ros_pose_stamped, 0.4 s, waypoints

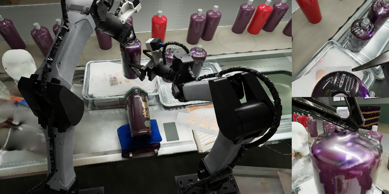R 428 -45 227, 65 76 -2, 76 -65 -2, 92. L 466 -22 304, 44 -55 -71, -78 -62 0, 21. Camera -113 4 711, 59 -8 -80, -13 -99 1
right_pose: {position: {x: 0.4283, y: -0.0446, z: 0.2271}, orientation: {x: -0.652, y: -0.295, z: -0.632, w: 0.297}}
right_gripper: {position: 0.0925}
left_pose: {position: {x: 0.4665, y: -0.0223, z: 0.3037}, orientation: {x: 0.833, y: -0.403, z: 0.342, w: 0.163}}
left_gripper: {position: 0.0213}

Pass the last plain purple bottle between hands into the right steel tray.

right_pose: {position: {x: 0.4482, y: -0.0304, z: 0.2312}, orientation: {x: -0.652, y: -0.287, z: -0.639, w: 0.289}}
right_gripper: {position: 0.0932}
left_pose: {position: {x: 0.4666, y: -0.0223, z: 0.3006}, orientation: {x: 0.837, y: -0.400, z: 0.336, w: 0.163}}
left_gripper: {position: 0.0000}
